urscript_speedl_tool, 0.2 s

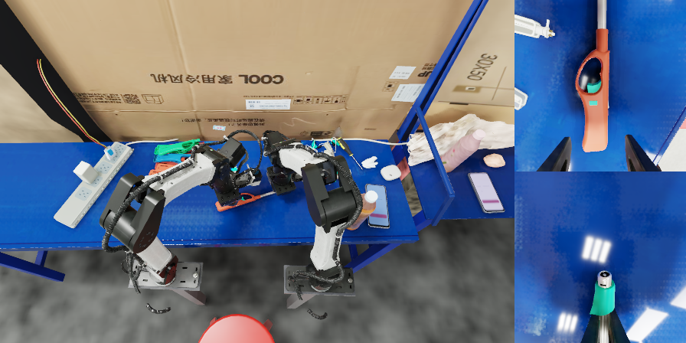R 91 937 444, 0 100 -2, 33 -1 -94, 8. L -67 886 395, 17 98 3, 34 -4 -94, 48. Camera 951, 2 88 48, 100 -2 0

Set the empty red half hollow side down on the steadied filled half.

speedl(in_tool([0.000, 0.000, 0.000, 0.00, 0.00, 0.00]), a=5) # right
rq_move(251) # right
speedl(in_tool([-0.001, 0.000, 0.003, 0.00, 0.00, 0.00]), a=5) # left
rq_move(121) # left
